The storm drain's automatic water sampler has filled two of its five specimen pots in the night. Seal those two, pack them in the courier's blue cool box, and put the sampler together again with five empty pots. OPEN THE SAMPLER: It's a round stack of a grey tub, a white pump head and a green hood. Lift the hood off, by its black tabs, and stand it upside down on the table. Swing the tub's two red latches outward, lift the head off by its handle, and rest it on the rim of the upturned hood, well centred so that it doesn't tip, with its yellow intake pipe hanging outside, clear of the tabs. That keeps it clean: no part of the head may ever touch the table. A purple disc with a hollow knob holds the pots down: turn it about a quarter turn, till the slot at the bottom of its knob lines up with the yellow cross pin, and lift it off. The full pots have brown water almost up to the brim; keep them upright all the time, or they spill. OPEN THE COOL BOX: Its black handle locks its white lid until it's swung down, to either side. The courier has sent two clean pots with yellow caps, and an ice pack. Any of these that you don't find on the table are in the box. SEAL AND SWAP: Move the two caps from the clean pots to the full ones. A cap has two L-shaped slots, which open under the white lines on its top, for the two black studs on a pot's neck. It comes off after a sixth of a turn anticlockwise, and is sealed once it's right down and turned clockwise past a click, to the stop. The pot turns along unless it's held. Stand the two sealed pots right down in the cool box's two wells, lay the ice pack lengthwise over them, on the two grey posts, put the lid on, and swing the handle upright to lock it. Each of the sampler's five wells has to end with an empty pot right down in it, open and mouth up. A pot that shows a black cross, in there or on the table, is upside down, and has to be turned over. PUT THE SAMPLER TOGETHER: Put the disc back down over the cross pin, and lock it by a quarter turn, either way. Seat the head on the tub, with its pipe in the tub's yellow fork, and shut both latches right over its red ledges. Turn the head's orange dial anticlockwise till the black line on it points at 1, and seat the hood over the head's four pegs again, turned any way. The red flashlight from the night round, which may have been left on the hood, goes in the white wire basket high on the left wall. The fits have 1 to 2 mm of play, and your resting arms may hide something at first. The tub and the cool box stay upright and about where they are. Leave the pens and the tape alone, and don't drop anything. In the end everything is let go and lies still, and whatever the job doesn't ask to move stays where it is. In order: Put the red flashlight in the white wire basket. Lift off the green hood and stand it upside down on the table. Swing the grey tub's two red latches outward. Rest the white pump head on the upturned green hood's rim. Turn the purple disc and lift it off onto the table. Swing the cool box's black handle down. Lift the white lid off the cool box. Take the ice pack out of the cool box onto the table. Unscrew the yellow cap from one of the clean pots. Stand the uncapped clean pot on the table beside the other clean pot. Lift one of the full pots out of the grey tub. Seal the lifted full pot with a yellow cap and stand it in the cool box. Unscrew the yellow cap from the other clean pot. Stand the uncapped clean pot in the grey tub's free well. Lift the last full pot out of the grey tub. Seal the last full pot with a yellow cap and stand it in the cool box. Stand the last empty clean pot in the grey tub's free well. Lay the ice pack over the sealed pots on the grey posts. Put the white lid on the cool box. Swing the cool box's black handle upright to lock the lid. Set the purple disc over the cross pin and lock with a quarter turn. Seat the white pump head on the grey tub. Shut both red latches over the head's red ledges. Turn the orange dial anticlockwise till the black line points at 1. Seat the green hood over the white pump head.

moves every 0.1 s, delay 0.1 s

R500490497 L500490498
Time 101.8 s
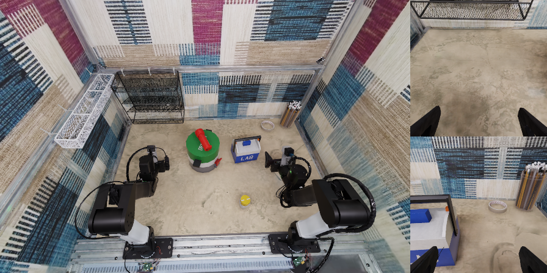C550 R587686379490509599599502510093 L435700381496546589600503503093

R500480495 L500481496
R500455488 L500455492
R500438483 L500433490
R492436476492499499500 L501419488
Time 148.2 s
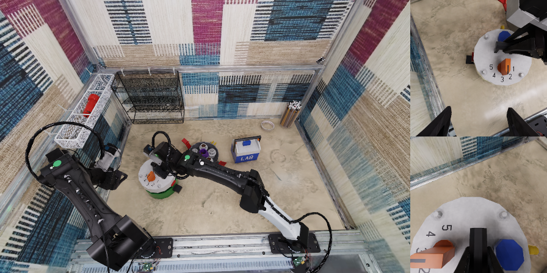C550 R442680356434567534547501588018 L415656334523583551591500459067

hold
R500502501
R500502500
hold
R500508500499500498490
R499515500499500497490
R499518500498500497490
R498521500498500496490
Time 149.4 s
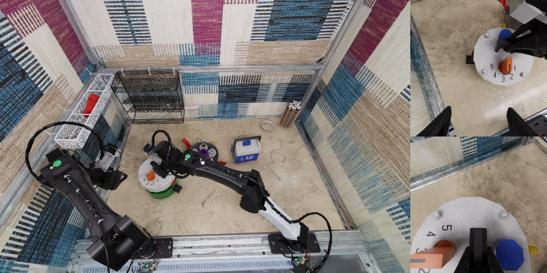C550 R442679356434567535547501588018 L415656334523583551591500459067

R499529501497501496490
R499529501497500496490
R499530500497500496490
R499529500498500496490
R499526501498500496490
R499517501
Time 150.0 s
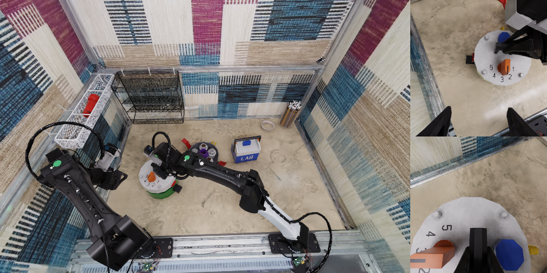C550 R442683356436569534547501588018 L415656334523583551591500459067

R499504501
hold
hold
R500500500500500500519
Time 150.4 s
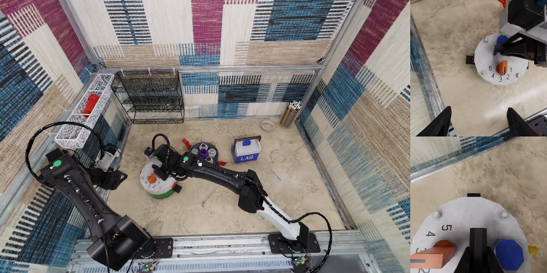C550 R442686356436569534547501588018 L415656334523583551591500459067

R500499500500500500519
R500500500500500500515
R502502499
R504494498499500499500 L511503504500497500500
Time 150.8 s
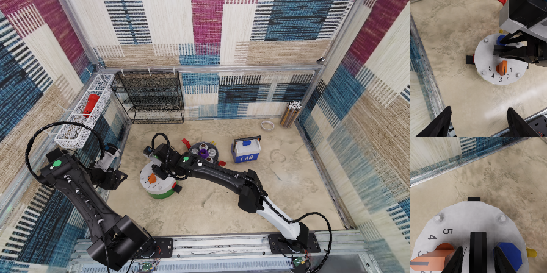C550 R441684356435568534547501588036 L415656334523583551591500459067

R505484498500500501500 L521505508499494500500
R508471497501500503500 L532508512498491500500
R511460497502501505500 L534508514498487500500
R534457495501503504500 L531509516497483500500
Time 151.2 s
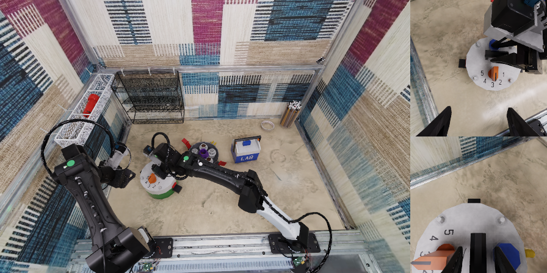C550 R441683356434567535547501588036 L424658336524583550591499458067

R555452493501506504500 L527510519497480499500
R577454494501509503506 L537514527496475499500
R583453497502511505506 L548518535496470500500
R586462497501512504507 L555522543497468500500
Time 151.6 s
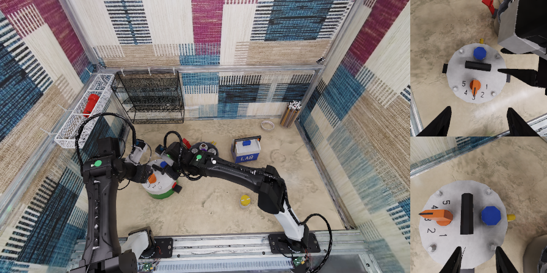C550 R459677353438570535552502586040 L441661341521586546593496465067

R587473497500513502500 L551525551498463500500
R589480495499513500506 L544530559499462500500
R591485493499513498500 L543530563502464500500
R593486491499513497506 L545525568505467500500
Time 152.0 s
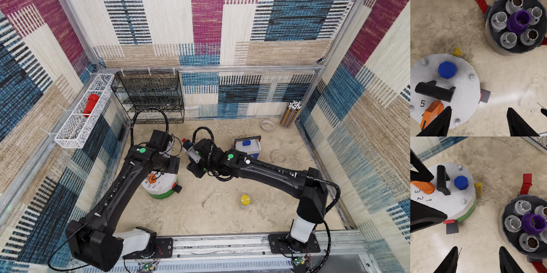C550 R487670352442570542562504578048 L463673352510592538599496485067

R595489489498512496500 L548522570507471499500
R597493487496512495505 L550523570507474498500
R598497486495511494500 L550526566505476498500
R598501483494510493506 L542522554505479499500
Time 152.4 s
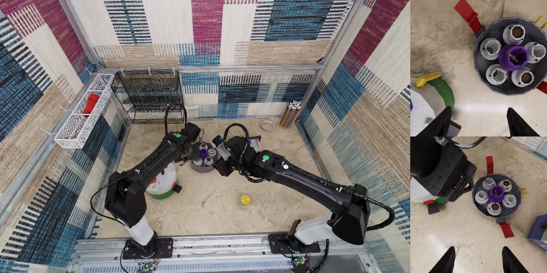C550 R516664352450570551574504568055 L481684371500593537600496507067

R596504479493508492500 L533518544504482499500
R595506476493507491506 L520512529503486500500
R593508474492506491500 L512508523502489501500
R591509472491504491505 L506507515501491502500
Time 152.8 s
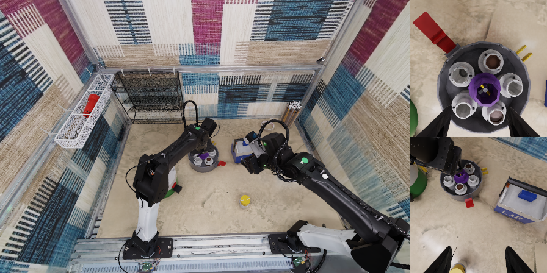C550 R547660352461572557584503554062 L494691385498592538597493521067

R588510470490503492500 L504507510501493503500
R569511470490499494500 L501507506501495504500
R549508470491496496500 L499506504501496504500
R527503474494492498500 L498504504501497503500
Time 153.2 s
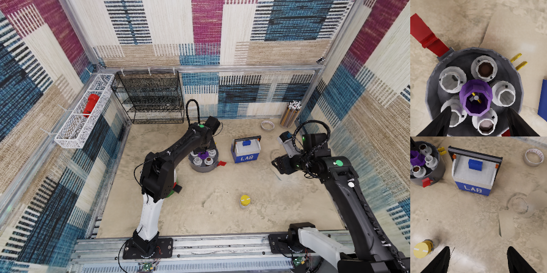C550 R579661350476578558592500539066 L497692388497593538596493526067

R517501478496492499500 L496503504501497503500
R509502481496492500500 L496503504501498503500
R505503484496493500500 L496503503501498503500
R500503486497494501500 L496504503501498503500
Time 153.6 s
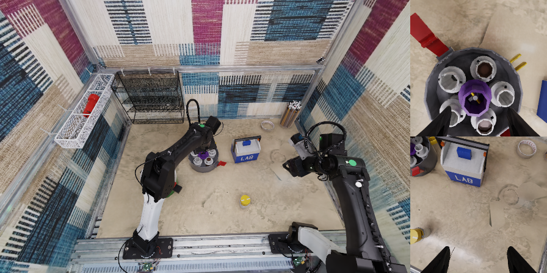C550 R588661347477580556592499540066 L497692388496593538596493527067

R498502487497495501500 L496504503501498503500
R495502487497496501500 L498502502
R494502488497496501500 L499500502
R494502489497497501500
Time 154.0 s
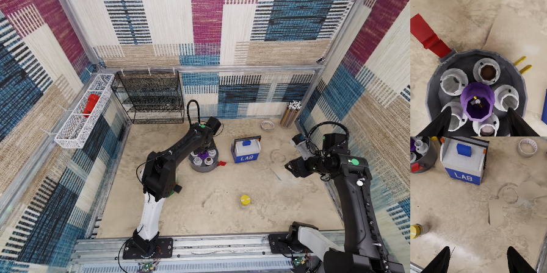C550 R589661346476580555591498542066 L496694389493592538596495529067

R494502489498497501500
R494502489498497502500
R495502490498497502500
R496501492
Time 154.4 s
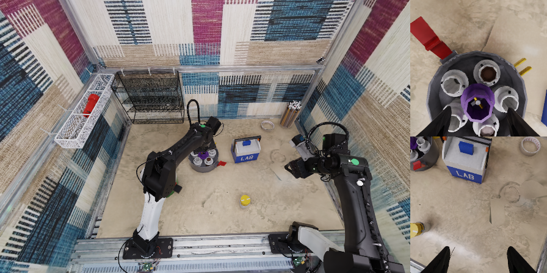C550 R588661345475581553590500543066 L496693389493592539596495529067

R498501495
R499501497
R500501499
hold
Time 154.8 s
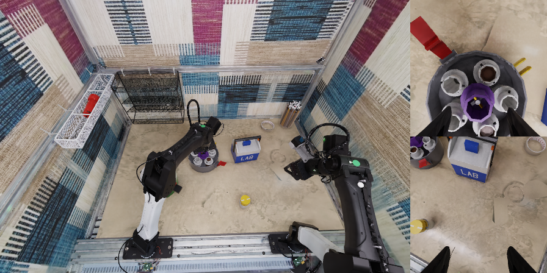C550 R587661343473581552589501545066 L496693389493592539596495529067

R501502501
R501502501
R501502501
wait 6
L500502499
L500504499499501501500
L501513498497501502500
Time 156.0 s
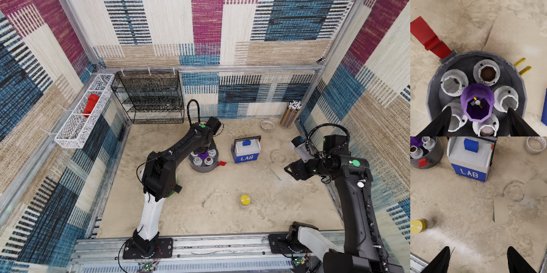C550 R588661343473581552590501545066 L496693389493592539596495529067

L501520498496501503500
L500522498496501503486
L500518498496501502486
L499511498498501501493
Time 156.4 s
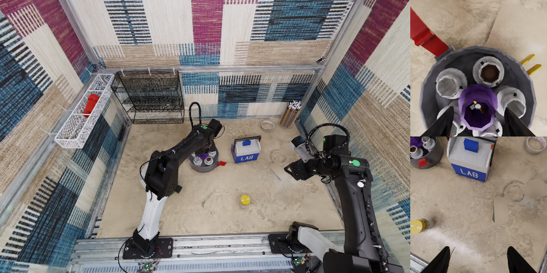C550 R588661343473581552590501545066 L496698388491593535596499528058

L499508499
L499506499
L499506498
L499506498
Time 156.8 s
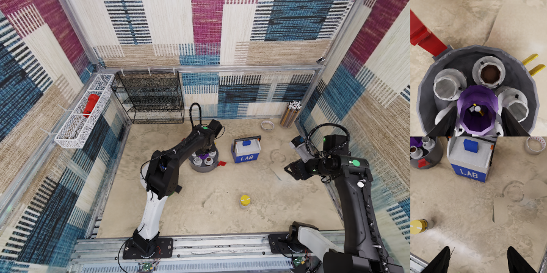C550 R588661343473581552590501545066 L496699389491593535596499528054

L499507498
L499505498498501501495
L500503499499501501488
L500501499499500500490
